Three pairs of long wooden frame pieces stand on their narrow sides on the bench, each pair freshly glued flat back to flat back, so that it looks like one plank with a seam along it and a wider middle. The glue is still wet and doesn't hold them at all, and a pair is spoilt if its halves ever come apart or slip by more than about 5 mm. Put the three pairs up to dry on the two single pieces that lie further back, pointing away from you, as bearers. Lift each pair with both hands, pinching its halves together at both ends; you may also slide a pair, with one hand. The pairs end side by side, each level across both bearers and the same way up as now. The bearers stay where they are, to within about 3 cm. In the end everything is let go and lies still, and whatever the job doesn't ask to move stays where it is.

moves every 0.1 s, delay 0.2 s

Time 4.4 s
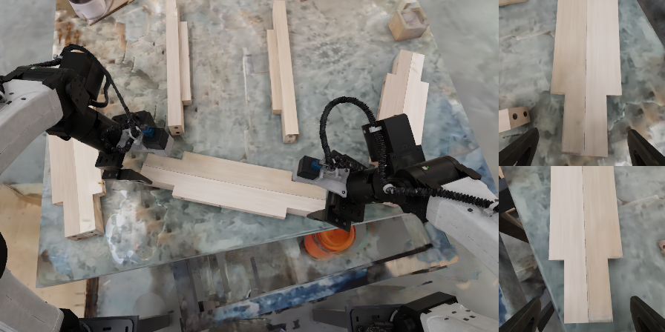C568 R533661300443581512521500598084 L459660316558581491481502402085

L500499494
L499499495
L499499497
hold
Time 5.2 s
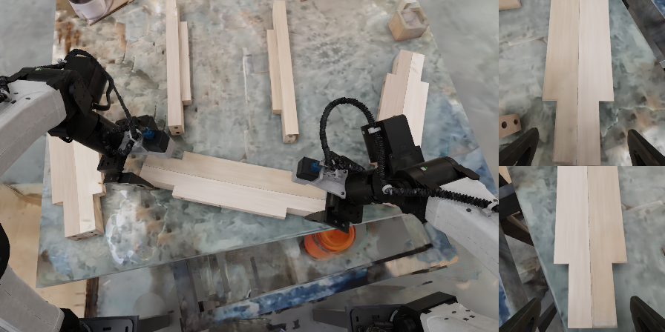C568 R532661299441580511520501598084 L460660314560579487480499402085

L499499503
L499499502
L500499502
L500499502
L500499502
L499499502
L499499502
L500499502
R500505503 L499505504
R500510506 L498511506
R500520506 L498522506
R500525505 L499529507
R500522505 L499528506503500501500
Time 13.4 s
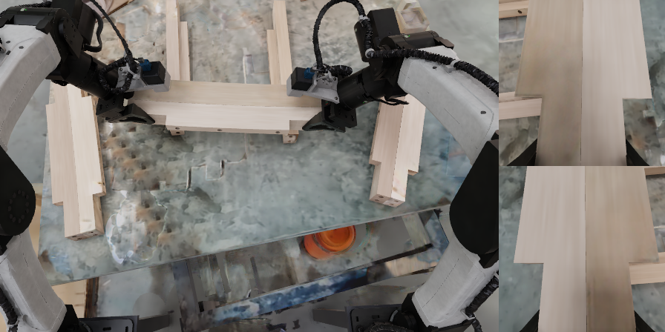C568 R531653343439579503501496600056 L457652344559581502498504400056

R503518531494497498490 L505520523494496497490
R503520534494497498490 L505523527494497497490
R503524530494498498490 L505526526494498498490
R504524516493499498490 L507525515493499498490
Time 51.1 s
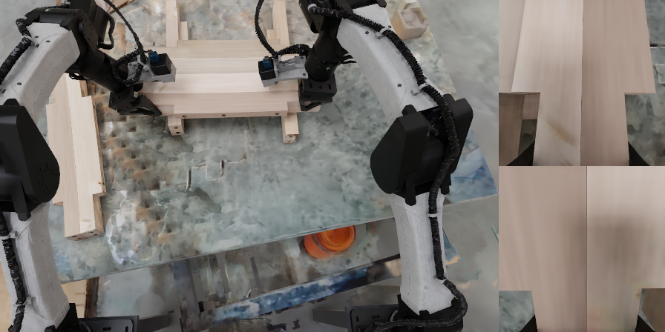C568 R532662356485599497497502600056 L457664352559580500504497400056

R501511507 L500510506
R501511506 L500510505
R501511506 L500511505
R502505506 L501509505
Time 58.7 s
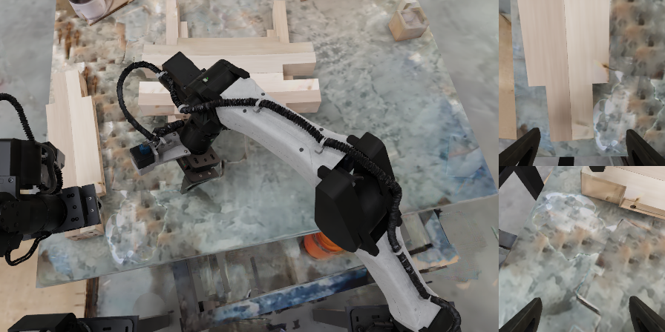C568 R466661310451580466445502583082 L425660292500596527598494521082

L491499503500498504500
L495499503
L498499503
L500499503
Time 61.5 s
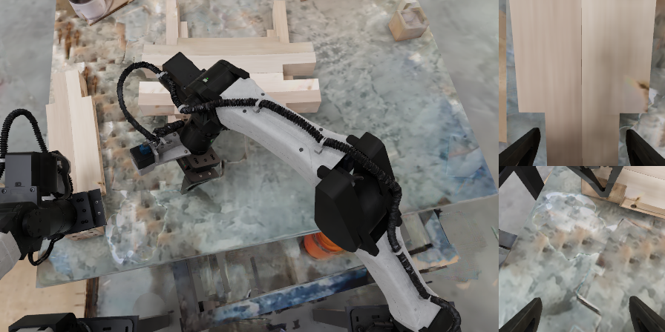C568 R466661309451580466445502583082 L421674294493595530597500524082

L502512491
L503510491
L502510490
L502510489
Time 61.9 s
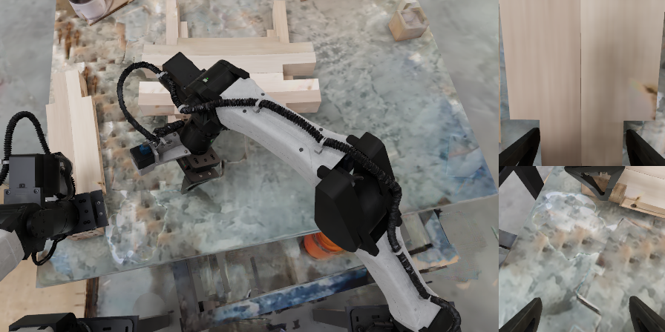C568 R466661310451580466445502583082 L421675294493595530597500524082

L502510489497500500500
L502508490497500500462
L502504494499500500462
L501501498500500500479
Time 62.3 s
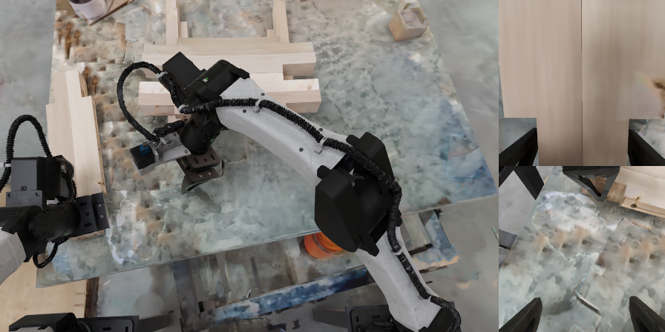C568 R466661310451580466445502583082 L421677292493596528597500524074

L500501498500500500489
L501501498500500500489
L501501498500500500489
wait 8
L500498498497500499490
L500495498493500499490
L500495497494501499490
L499495496494501499490
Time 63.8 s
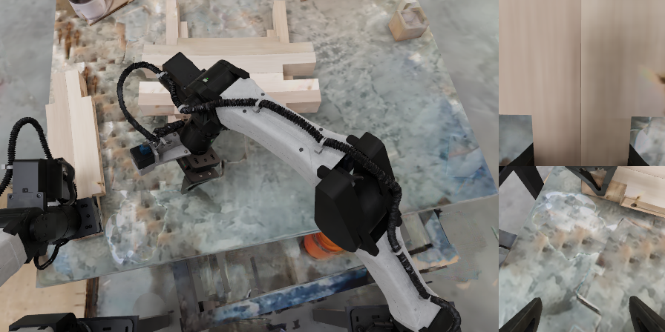C568 R466661310451580466445502583082 L421677292493596527597500525056

L496496491496503499490
L494496488496505499490
L490496482496508499490
L488496476496509499490
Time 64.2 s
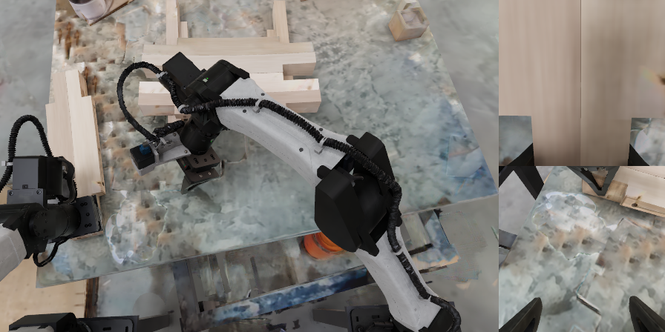C568 R466661310451580466445502583082 L420677292493596526597500524056

L485496469497512500490
L484497465497514500490
L484497464497517500490
L485497465497520500490
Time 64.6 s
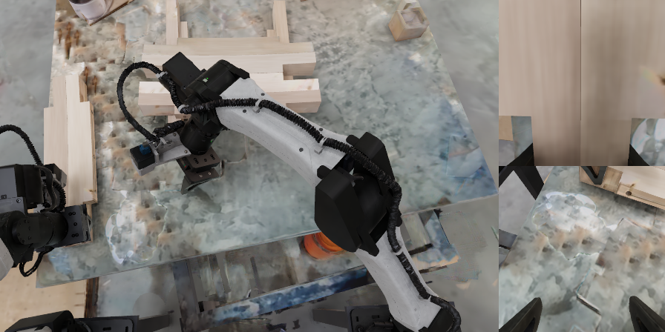C568 R466661310451580466445502583082 L415677285495597526599500517056

L487497465497523499490
L489497465498525499490
L494496468498527499490
L498496470499529499490
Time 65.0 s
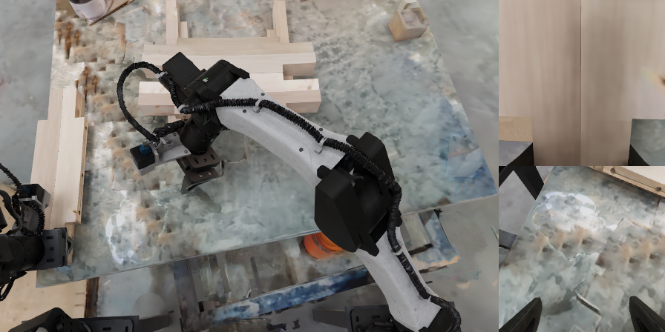C568 R466661310451580466445502583082 L407677276497597525600501507056

L504497474499530498490
L508497477499531497490
L514497481499532496490
L518497483499532496490
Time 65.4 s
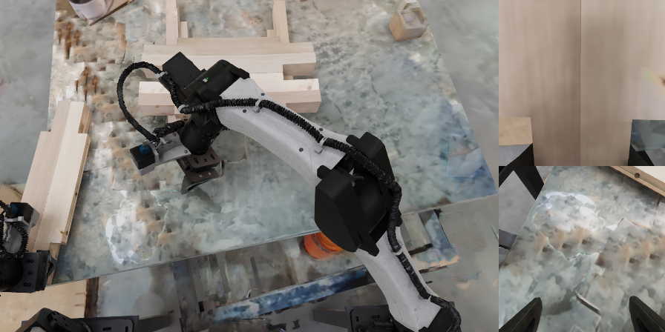C568 R466661310451580466445502583082 L402677269498597524599504491056

L521497487499532495490
L523496489499531494490
L523496490499530493490
L523497491498529492490
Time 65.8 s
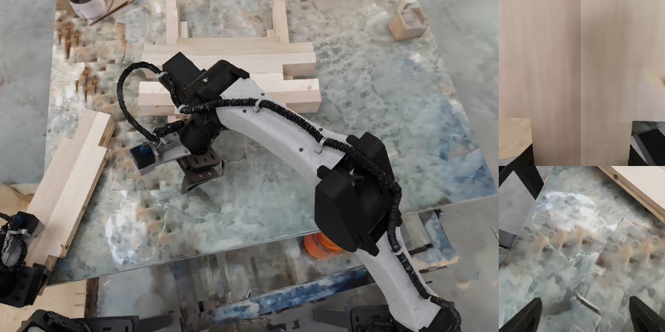C568 R466661310451580466445502583082 L401677266500597524596507473056

L521497492498528491490
L520496494498528491490
L518495495497528491490
L518495496497528491490
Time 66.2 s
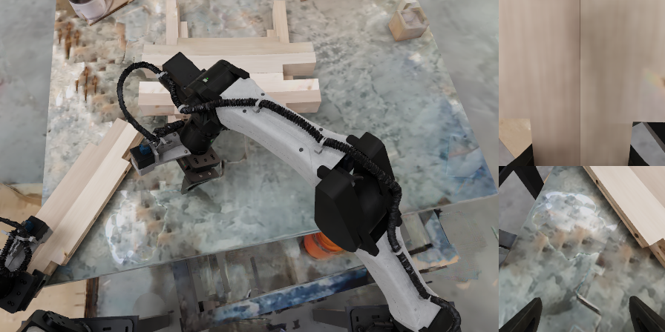C568 R466661310451580466445502583082 L401677266502597524588509454056

L518496496497528491490
L517497496497528491490
L517496496497527492490
L516496497496526492490
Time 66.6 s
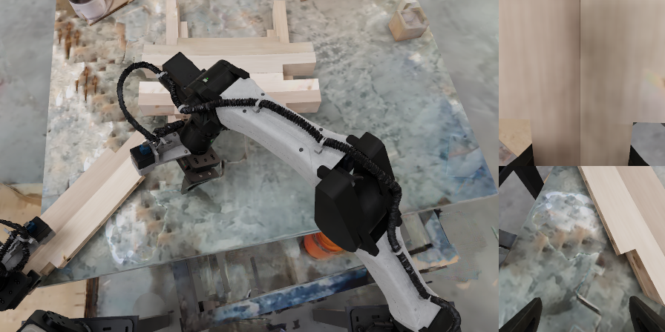C568 R466661310451580466445502583082 L400677267508597521579507439056

L516496496496524492490
L516496496496522492490
L516497494496518492490
L517497492496515492490
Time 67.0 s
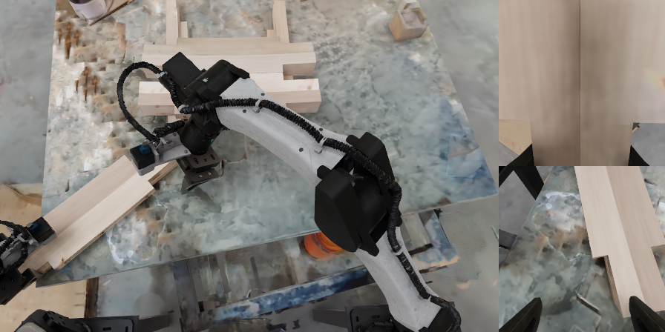C568 R466661310451580466445502583082 L399677269511598519567507426056

L518497491496512492490
L518497490496510492490
L518497489496509492490
L518497489496509492490
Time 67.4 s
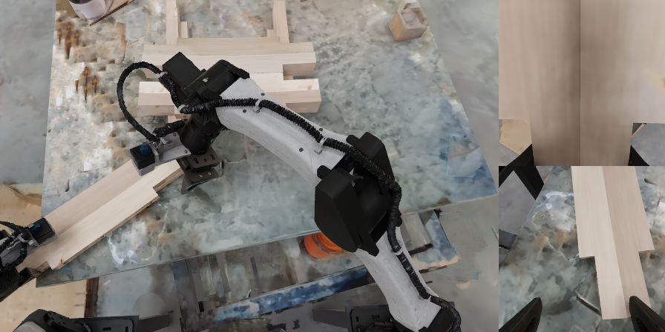C568 R466661310451580466445502583082 L399677270512598518562507422056

L518497489496509492490
L518497489496508492490
L518497490496506492490
L516497491496504492490
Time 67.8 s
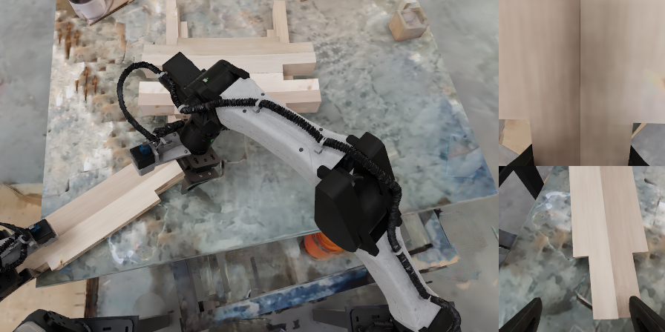C568 R466661310451580466445502583082 L399677270513598518559507420056

L513496494498501493490
L509496498499499495490
L505495502501498497490
L502496504502497498490
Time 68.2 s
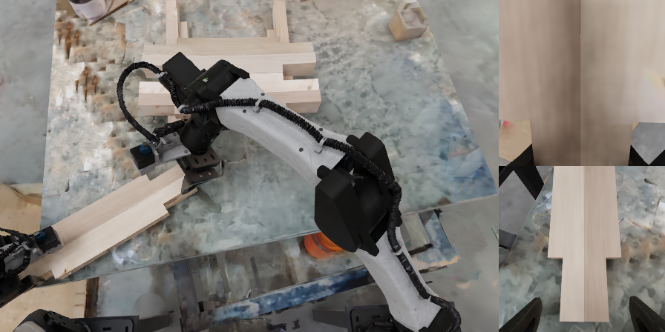C568 R466661310451580466445502583082 L403677266519598511554499416056

L501496505502497499490
L500497505503497499490
L500497505503497499490
L500498505503497499490
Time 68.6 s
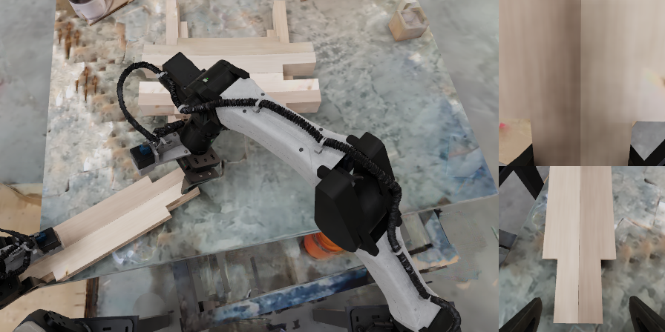C568 R466661310451580466445502583082 L403677266520598511554498416056

L500498505503497499490
L500498505503498500490
L500498505502498500490
L499498504
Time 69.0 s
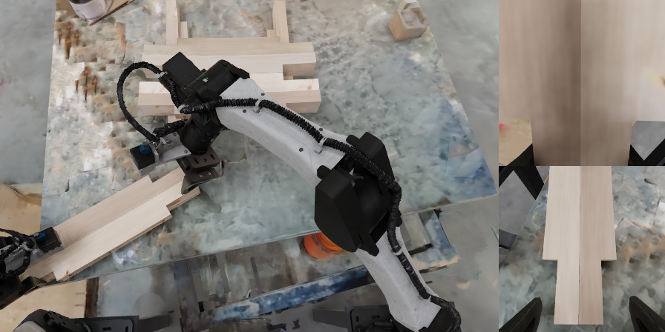C568 R466661310451580466445502583082 L403677266520597511554498416056

L499499504
L498499503
L499499503
L498500502
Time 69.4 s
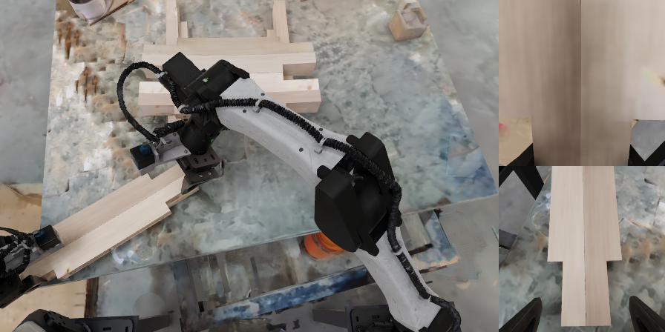C568 R466661310451580466445502583082 L404676267521597512556498417056

L498500502
L498500501
hold
hold
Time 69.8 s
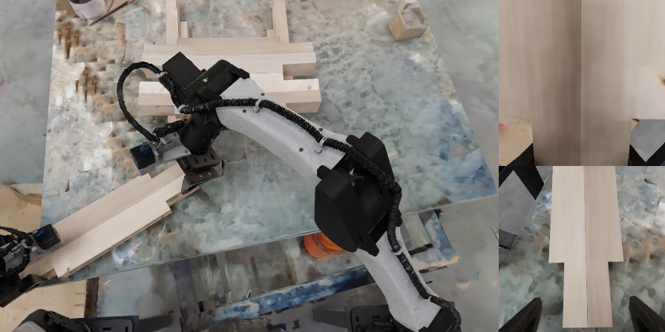C568 R466661310451580466445502583082 L404676267521597513556499417056

hold
R499505497
R499510493500501501500
R498520493
R496519495
R491506499503501504500
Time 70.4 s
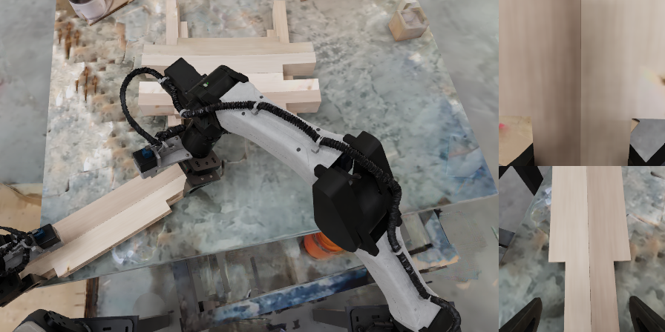C568 R467666308453581465445504583082 L404676268521597513556499417056

R491503500503501504500
R492502501503501504500
R493503500502501503500
R494502500502501502500
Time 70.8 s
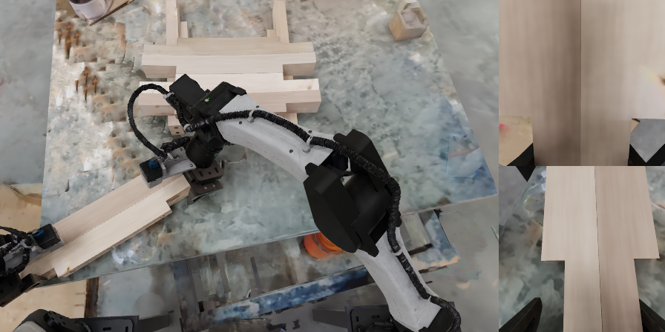C568 R467674307453581465445504584082 L404676268521597513556499417056

R494501500
R495502499
R496504498
R496505498
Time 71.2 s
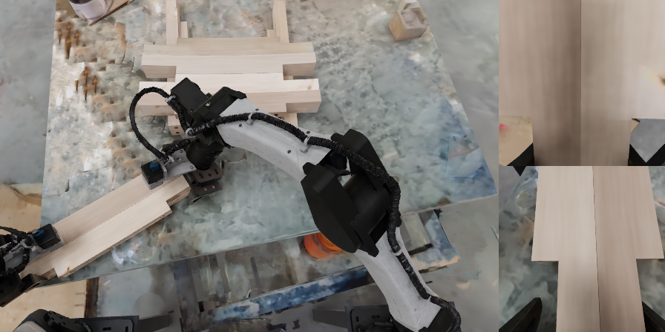C568 R467676308451580466445502584082 L404676268521597513556499417056

R496506498
R496504498
R497503497
R497503497
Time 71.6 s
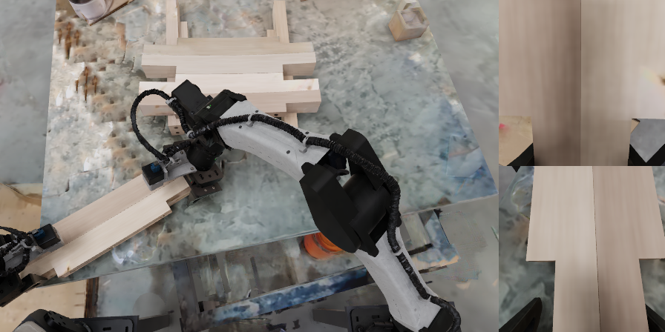C568 R467677308451580467445501584082 L404676268521597513556499417056

R498503497
R498502497
R498502497
R498502497499500500461
R499502498499500500461
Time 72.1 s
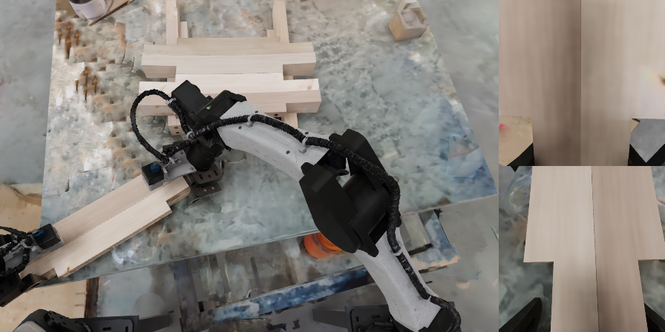C568 R466677308450580467445501584082 L404676268521597513556499417056

R500502498499500500478
R501502496498500499489
R501502496498500499489
R501502496498500499489
